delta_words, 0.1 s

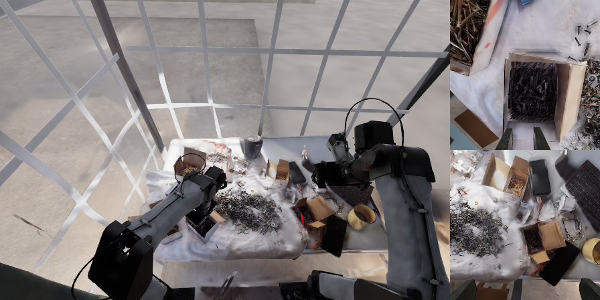R 322 503 328, -3 90 44, 100 0 7, 92. L -95 696 282, -17 98 5, 63 6 78, 20. Camera 813, 0 75 66, 100 0 0

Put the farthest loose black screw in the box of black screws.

R right 0 tipaway 0 open 1 L right 7 up 33 away 11 tipaway 4 tipright 2 open 1
